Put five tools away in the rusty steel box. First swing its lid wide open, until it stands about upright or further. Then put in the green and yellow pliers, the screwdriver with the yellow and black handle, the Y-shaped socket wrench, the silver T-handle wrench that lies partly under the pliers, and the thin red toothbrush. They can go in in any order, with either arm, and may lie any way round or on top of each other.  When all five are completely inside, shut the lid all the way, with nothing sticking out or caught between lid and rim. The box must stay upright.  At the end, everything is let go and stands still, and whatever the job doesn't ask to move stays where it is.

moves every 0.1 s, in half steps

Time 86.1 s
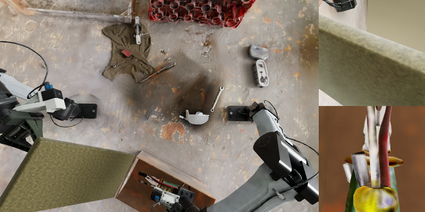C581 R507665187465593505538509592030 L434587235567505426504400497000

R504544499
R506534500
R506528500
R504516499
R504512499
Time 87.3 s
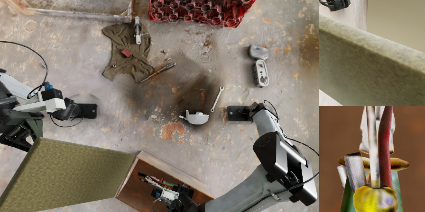C581 R507670186464593504539511592030 L434587235567505426504400497000

R504510501499504499515
R504508501500502497513
hold
hold
hold
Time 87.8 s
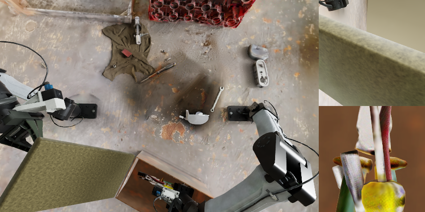C581 R507671187465594505540510591043 L434587235567505426504400497000

R500480497
R500462497
R494424492
R488396489494500506500
R490364490495496511500
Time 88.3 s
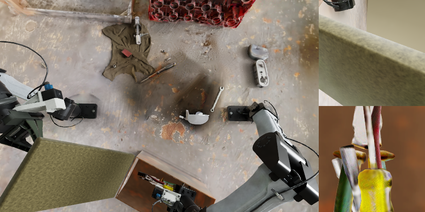C581 R508663188469595508540506591043 L434587235567505426504400497000

R493346493493492516500
R493322502496484527500
R492300511496476538500
R475304526498470557493
R462320536500466569493
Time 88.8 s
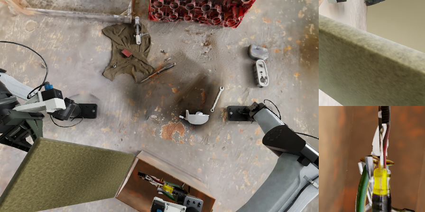C581 R505636189453588501530516594039 L434587235567505426504400497000

R458354549507464573490 L508500497
R463388562517468569493 L517502491
R463406567522470566490 L538502481503498503500
R462408574524472565493 L559510471506498506500
R463404573524474565491 L576514465506498508500
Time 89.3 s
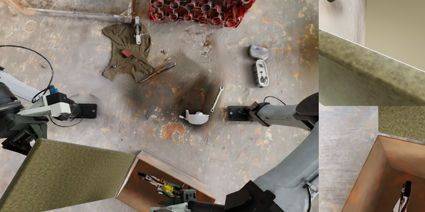C581 R495616195418556485501527596024 L439585231567505426503400497000

R469402567524474565493 L580514466506496506500
R471408561525472563490 L581518465507498507500
R474414556525470560493 L580520463506498506500
R477416547525468560492 L580516463504498504500
R480416539522466560495 L577514466
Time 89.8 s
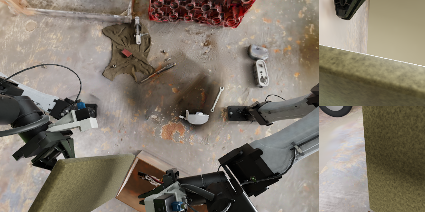C581 R484598208404515476479517596008 L455586223566507426506400495000

R485422527521466556500 L574512466
R489428520519466552500 L574504466
R499444507518472539494 L567494470
R503466497515476528494 L559486473
R507490490512482514500 L542486482
